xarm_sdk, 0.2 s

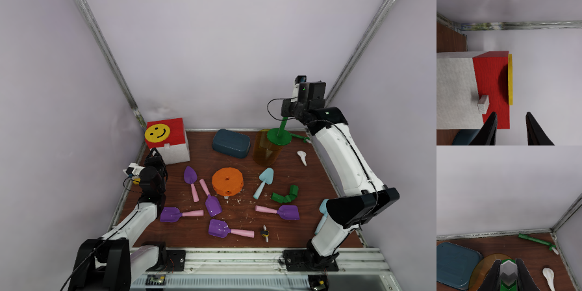R 519 -245 391, 89 -12 -45, -11 -99 4, 14. L 381 352 236, 96 29 0, 0 -1 100, 36. Camera -49 63 800, 64 1 -77, 0 -100 -1
right.set_servo_cartesian([518.5, -244.6, 391.4, 174.3, -63.2, -1.1])
right.set_gripper_position(127)
left.set_servo_cartesian([380.6, 352.3, 236.3, 90.0, -0.5, 106.8])
left.set_gripper_position(327)

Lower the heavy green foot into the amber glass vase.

right.set_servo_cartesian([526.0, -224.3, 401.7, 179.1, -65.6, -0.5])
right.set_gripper_position(0)
left.set_servo_cartesian([380.6, 352.3, 236.2, 90.0, -0.3, 106.8])
left.set_gripper_position(332)
